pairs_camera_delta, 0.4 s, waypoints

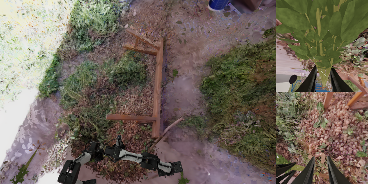R -164 464 1275, -5 -4 100, 100 5 5, 32. L -307 578 1323, 42 41 81, -3 -88 47, 31. Camera 1520, 0 -45 -89

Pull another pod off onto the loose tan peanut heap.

R: position x=+7 y=+24 z=-8 rotation rx=-4.1 ry=+6.3 rz=+1.2 grip=+1 | L: grip=-31
